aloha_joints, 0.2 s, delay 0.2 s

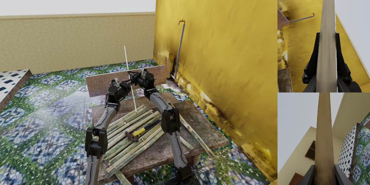R joints 6 131 131 18 -29 82, 642 -109 434, 78 57 26, 36 -8 -93, 33. L joints -26 134 127 25 25 -84, 570 -101 405, 58 -77 27, -35 6 93, 32. Camera -226 77 901, 78 -23 -59, -29 -96 0
[-0.446, 2.335, 2.223, 0.428, 0.438, -1.472, 0.35, 0.110, 2.288, 2.284, 0.311, -0.514, 1.424, 0.36]

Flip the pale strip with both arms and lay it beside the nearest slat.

[-0.349, 2.205, 2.258, 0.020, 0.543, -1.066, 0.00, 0.231, 2.412, 2.269, 0.722, -0.297, 1.755, 0.00]
